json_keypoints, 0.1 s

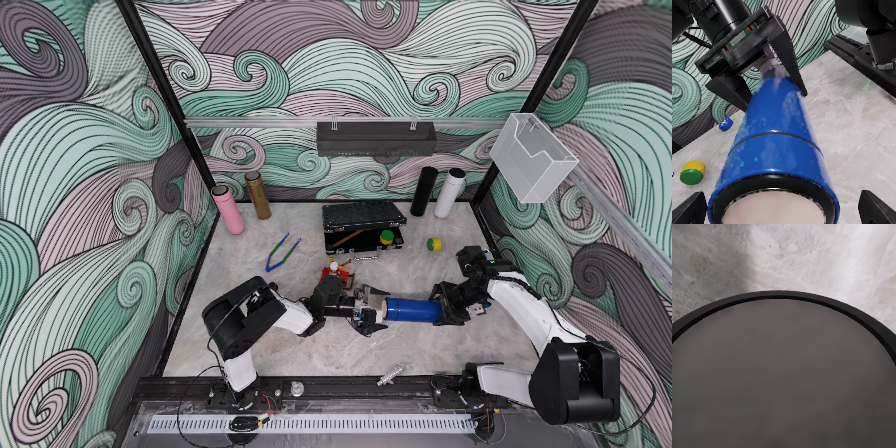R 185 -226 113, 0 43 -90, -100 1 1, 65. L 184 -78 132, -1 -98 -19, -83 11 -55, 88. Camera -131 56 876, 65 0 -76, 0 -100 -1
{"right": {"points": [185.8, -277.4, 221.7, 228.0, -226.5, 112.9, 143.0, -226.0, 113.3]}, "left": {"points": [185.0, 39.5, 154.1, 139.8, -72.5, 102.0, 228.8, -84.3, 161.2]}}

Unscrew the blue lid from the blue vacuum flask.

{"right": {"points": [185.9, -277.5, 221.6, 220.3, -226.4, 112.9, 150.7, -226.0, 113.3]}, "left": {"points": [185.0, 30.8, 154.9, 141.4, -82.7, 104.8, 229.8, -92.4, 165.8]}}
